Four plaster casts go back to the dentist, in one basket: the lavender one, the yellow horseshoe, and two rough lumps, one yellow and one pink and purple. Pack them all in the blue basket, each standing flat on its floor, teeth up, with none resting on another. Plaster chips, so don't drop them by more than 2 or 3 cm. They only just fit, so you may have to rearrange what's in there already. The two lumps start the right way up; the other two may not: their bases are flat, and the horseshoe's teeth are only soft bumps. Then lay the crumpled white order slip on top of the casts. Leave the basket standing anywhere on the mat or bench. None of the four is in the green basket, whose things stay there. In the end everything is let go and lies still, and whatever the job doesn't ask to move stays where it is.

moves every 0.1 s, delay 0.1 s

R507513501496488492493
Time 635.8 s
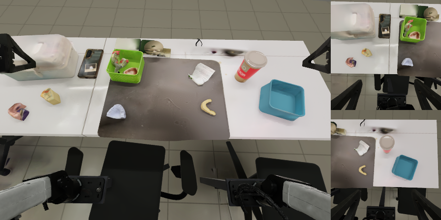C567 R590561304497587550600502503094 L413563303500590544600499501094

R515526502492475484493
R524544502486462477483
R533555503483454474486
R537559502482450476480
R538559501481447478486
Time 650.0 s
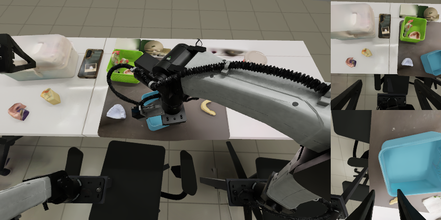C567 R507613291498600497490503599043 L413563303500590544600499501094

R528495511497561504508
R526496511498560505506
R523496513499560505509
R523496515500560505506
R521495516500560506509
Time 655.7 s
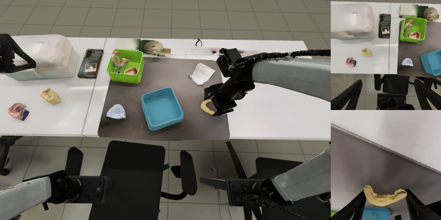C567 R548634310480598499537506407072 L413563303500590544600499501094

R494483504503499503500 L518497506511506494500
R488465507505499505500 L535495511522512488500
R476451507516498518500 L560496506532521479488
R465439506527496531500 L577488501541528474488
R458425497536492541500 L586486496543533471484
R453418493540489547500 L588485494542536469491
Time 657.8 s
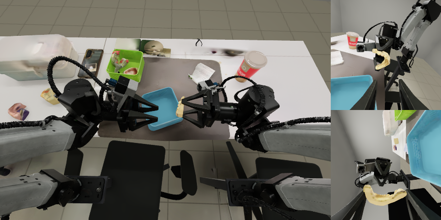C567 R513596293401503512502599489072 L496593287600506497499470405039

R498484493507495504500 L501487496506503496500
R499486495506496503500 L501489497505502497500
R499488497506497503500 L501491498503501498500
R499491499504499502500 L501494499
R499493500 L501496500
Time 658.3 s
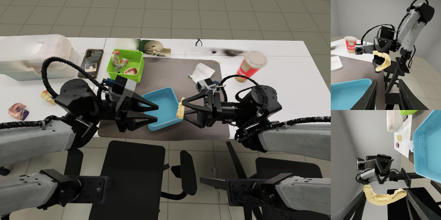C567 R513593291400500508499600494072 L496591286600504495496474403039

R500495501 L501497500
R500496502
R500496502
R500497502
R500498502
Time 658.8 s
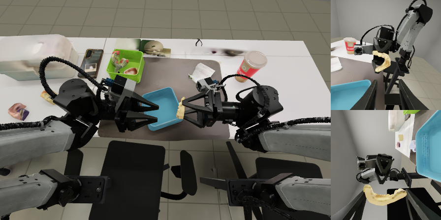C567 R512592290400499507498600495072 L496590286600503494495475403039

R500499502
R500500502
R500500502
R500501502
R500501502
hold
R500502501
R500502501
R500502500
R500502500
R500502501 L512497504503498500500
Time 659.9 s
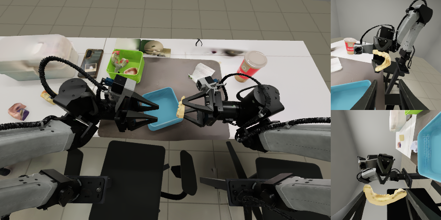C567 R512591291400498507498600496072 L496590286600503494495475403039

R500502501 L525492507505497499500
L530493506505497499500
L527499507503496500500
L524509509500495501500
L524512509499495502500
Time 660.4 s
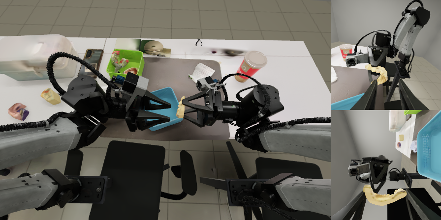C567 R512592291400498507498600496072 L506584284600501492492480402039

L523515507498496502500
L521516504498496503500
L516516502499498503500
R497500496 L513515498
R496499494 L510515496499502502495
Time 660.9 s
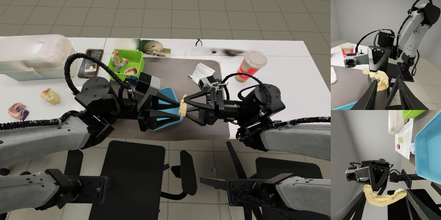C567 R514592292401499510498600494072 L510586286600501496496479402039

R495499493501497500500 L510515495499502502495
R495499493501497500500 L509514495499503502491
R495498493502497500500 L509513494499503502491
R495498493502497500500 L509513492499504502491
R495497493502497501500 L508512491499505502491
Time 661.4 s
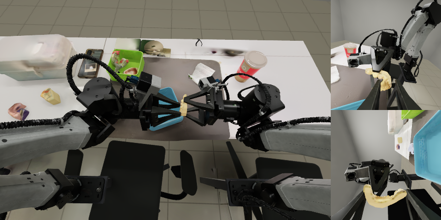C567 R514593292401500510499600493072 L511586288600502500500479402024

R495497493502497501500 L508512490499506502491
R496497494502497501500 L508511489499506502491
R496497495502498501500 L508511488500507502492
R496497494502498501500 L508511488499506502493
R495497494502497501500 L508511489499506502495
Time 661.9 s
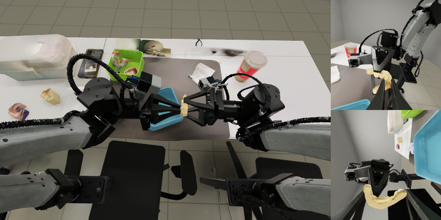C567 R514593292400500510499600493072 L511587287600502499500479402008

R495497494502497501500 L507511491499505502495
R496497494503497501500 L507511492499505502500
R496497495502498501500 L506511493499504502500
R496497495502498501500 L506511493499504502500
R496497495502498501500 L506511493499504502500
R496497495503498501500 L506511493499504502500
R496497495502498501500 L506511493499504502500
R496497495503498501500 L506511493499504502500
R496497495502498501500 L506511493499504502500
R496497495502498501500 L506511493499504502500
R496497495502498501500 L506511493499504502500
R496497495503498501500 L506511494499504502500
R496497495503498501500 L506511493499504502500
R496497495502498501500 L497511491499505502500
R496497495502498501500 L488512489499505502500
R496497495503498501500 L484514490498502503508
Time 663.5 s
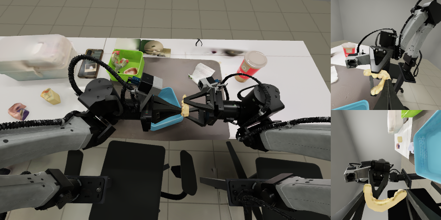C567 R514593292400500509499600493072 L511587286600502498498479402000

R496497496502498501500 L481516493497499504508
R499497498 L482514496498493504522
R501497501 L483513501498488505517
R501498501 L484514501498485505526
R501498501 L486515503499483505518
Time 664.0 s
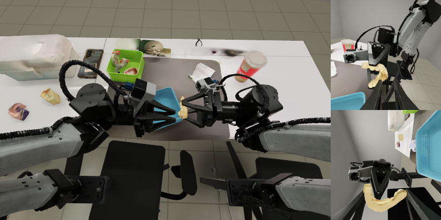C567 R512592290400499507499600494072 L507588283600504500501476403027

L486517503498483506526
L488518501498483506517
L489515501499485505523
L491513501500486504515
L498511503501490503509
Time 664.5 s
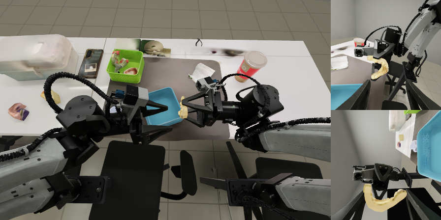C567 R512592290400498507498600495072 L503588282598507517519475405071

L505509504501494502500
L505509505501496502500
L502509506501497502500
L501507507502497501500
L500506506502498501500
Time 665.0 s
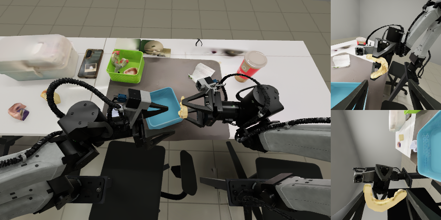C567 R512592290400498507498600495072 L504589281598508520521475405072

L500506506502498501500
L500504506502498501500
L500502505503498500500
L500499504503498500500
L500497503503499499500
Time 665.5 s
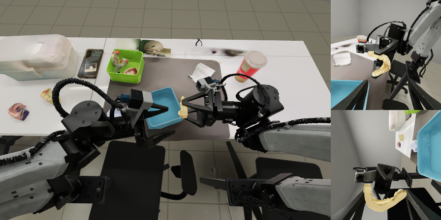C567 R512592290400498507498600495072 L505591282597510521523476406072

L499497502
L500497501
L500499499
hold
hold
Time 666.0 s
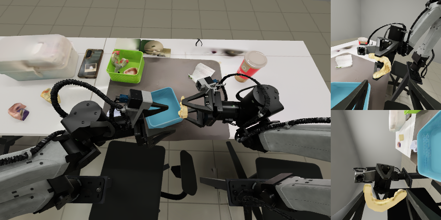C567 R512592291400498507498600495072 L505590282597509522523478405072

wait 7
L502501500
L503500501
L505500502500500499500
L506498502
L507496503
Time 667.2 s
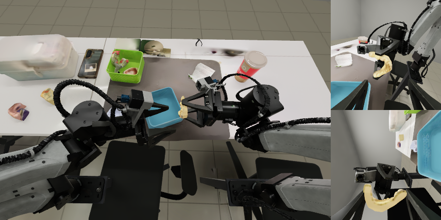C567 R512592291400498507498600495072 L505591283597510522523477405072

L507493502
L508491503
L509490504
L511490505
L512490505
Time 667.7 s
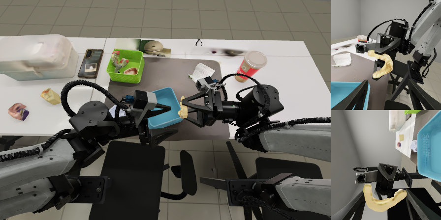C567 R512592291400498507498600495072 L507592283597510521523477405072

L509491504
L509490504
L510490504
L510490503
L510491503
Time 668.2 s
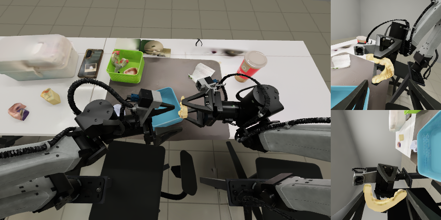C567 R512592291400498507498600495072 L510592284597510521523478405072

L510491504
L509491504
L510491504
L510491503
L510491503
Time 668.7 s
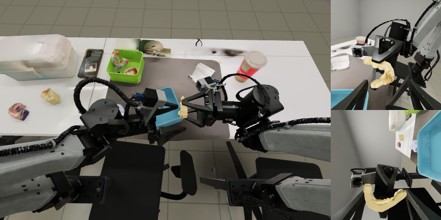C567 R512592291400498507498600495072 L512592284597510521523478405072

L507491503
L505491503
L504492502
L504492502
L504492502
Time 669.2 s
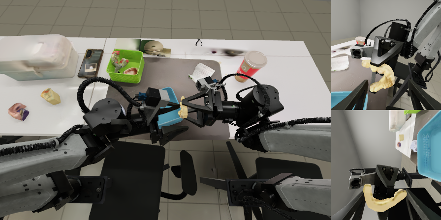C567 R512592291400498507498600495072 L514592284597510522523478405072

L503493502
L501496501
hold
hold
hold
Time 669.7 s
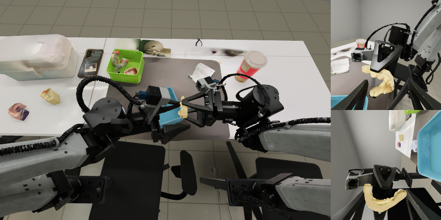C567 R512592291400498507498600495072 L514590285597508522523479405072

L500499500499500501495
L500498499499500501495
L500498499499500501491
L500499499499500501491
L499500499499500501491
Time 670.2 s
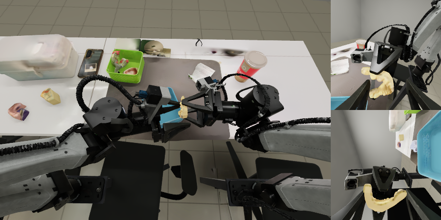C567 R512592291400498507498600495072 L515589285597507522523479405063

L499500499499500501491
L499500499499500501491
L499500499499500501491
L499500499499500501491
L499499499500500501491
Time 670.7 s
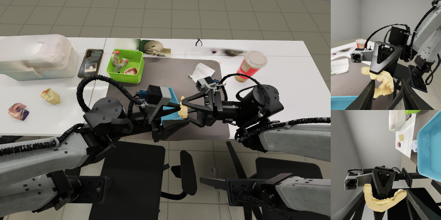C567 R512592291400498507498600495072 L515590285597508522523478405046

L499498499500500500491
L499497500501500500491
L500498500501500500491
L500499500501500500491
L500499500501500500491
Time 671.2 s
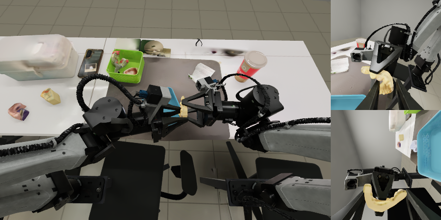C567 R512592291400498507498600495072 L515589285597509522524477405029

L500500500500500500491
L500500499500501500491
L500499498501501500491
L500499498500501500495
L500499499501501500495
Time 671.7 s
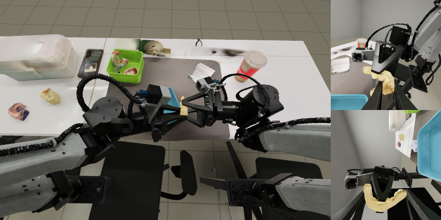C567 R512592290400498507498600495072 L514590285597509523525477406020

L500499499501501500495
L500499499500501500506
hold
hold
R500500500501500500514
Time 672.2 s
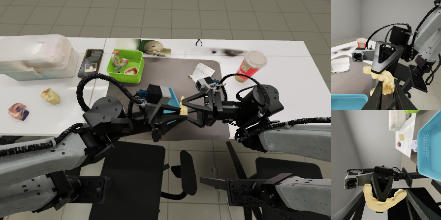C567 R512592290400498507498600495072 L514590285597509523525477406020

R500501500501500500514
R500501500501500500510
hold
hold
hold
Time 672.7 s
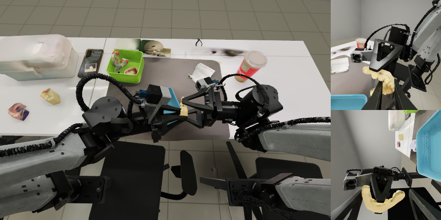C567 R512592290400499507498600494085 L514589285597509522524477406020

hold
hold
hold
hold
R515501502499501499500 L489518501491498506500
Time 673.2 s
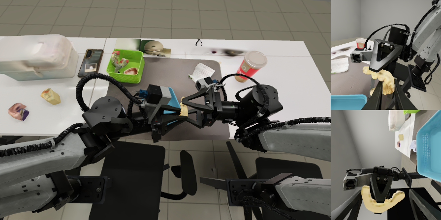C567 R512592290400499507498600495085 L514589285597509522524477405020

R529504504497501498500 L478536500481496512500
R536514522490514492500 L474542504466489520500
R534524532483525487500 L472546508454482527500
R530530537479531480500 L475547512448476531500
R532536544477535475500 L476545518447472534500
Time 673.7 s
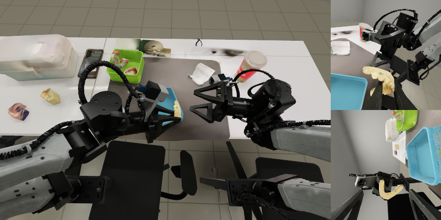C567 R522594298403506522503599489085 L510594285593529523534459415020

R536536549478536469500 L472549519449468536500
R540536547479535465500 L468552517450467538500
R542539543479531459505 L465556516452465540500
R544541539478528456505 L462554514454464542500
R544540536477523452500 L461549512458464543500
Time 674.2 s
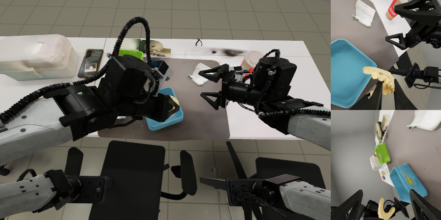C567 R534600322431547556530588464089 L508599295565573522575445463020

R545542531475520449500 L459544510461464544500
R545539525474515446500 L458541509464464546500
R547533522475512445500 L457539508467465548500
R547529521474508443500 L461536509472469545500
R548525520473504443500 L463534508476473542500
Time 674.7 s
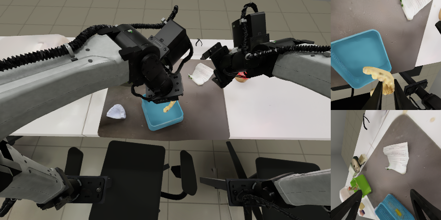C567 R543608341475582552560555442089 L507604304529595509595471506020

R541521519475501448505 L468527505483480533500
R536518516477499454505 L473522504488486525500
R526517508483499467500 L474518498491491519500
R517516504488500478500 L477517497494494515500
R514512491490501485500 L476520495494495514500
